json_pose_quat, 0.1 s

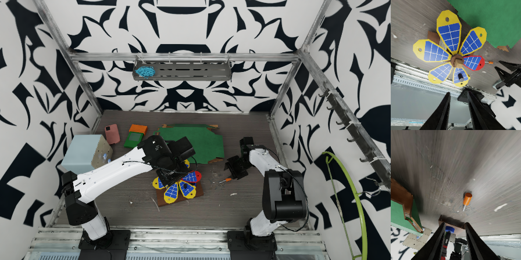R 283 -229 72, 7 40 -92, -87 -43 -25, 35. L 182 3 233, 10 -14 -99, 52 -84 17, 34. Camera -114 -63 914, 62 0 -78, 1 -100 1
{"right": {"position": [0.283, -0.229, 0.072], "rotation": [0.193, -0.842, 0.499, 0.070], "gripper": 0.035}, "left": {"position": [0.182, 0.003, 0.233], "rotation": [0.081, 0.958, 0.275, 0.028], "gripper": 0.034}}

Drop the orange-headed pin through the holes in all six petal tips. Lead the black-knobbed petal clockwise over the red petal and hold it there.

{"right": {"position": [0.279, -0.246, 0.053], "rotation": [0.084, -0.813, 0.566, 0.107], "gripper": 0.034}, "left": {"position": [0.181, -0.005, 0.225], "rotation": [0.068, 0.925, 0.374, -0.028]}}
